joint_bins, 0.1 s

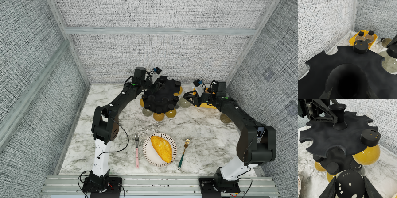R joints 1 95 72 -15 -46 -26, 441 -172 227, 53 73 -44, 79 -61 -4, 41. L joints -22 122 109 -13 35 15, 519 -14 252, 45 -81 -37, -87 -49 2, 38. Camera -126 66 888, 63 0 -77, 0 -100 0

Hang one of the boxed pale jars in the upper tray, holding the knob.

130 130 129 129 130 129 94 128 128 128 128 128 128 87
